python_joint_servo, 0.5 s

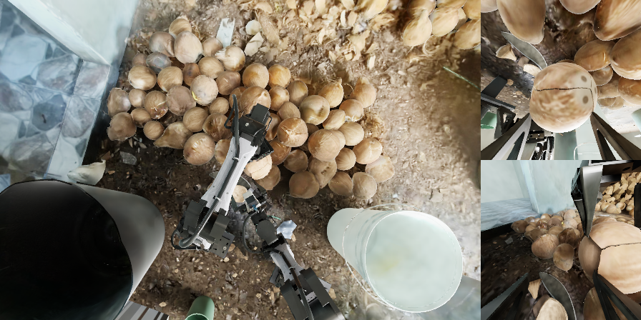R joints 58 110 29 68 4 2, 243 165 218, 56 80 -21, 82 -58 -2, 90. L joints 1 114 102 -85 16 -55, 350 169 264, -12 -27 -96, 84 -54 5, 82. Camera 257 184 1045, 9 4 -100, 44 -90 0
right.servo_j([1.013, 1.920, 0.510, 1.187, 0.062, 0.030])
right.gripper.move(0.090)
left.servo_j([0.010, 1.998, 1.778, -1.486, 0.278, -0.952])
left.gripper.move(0.082)

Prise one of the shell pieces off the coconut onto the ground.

right.servo_j([0.970, 1.875, 0.466, 1.210, 0.144, 0.028])
right.gripper.move(0.092)
left.servo_j([0.033, 1.961, 1.763, -1.480, 0.113, -0.776])
left.gripper.move(0.066)
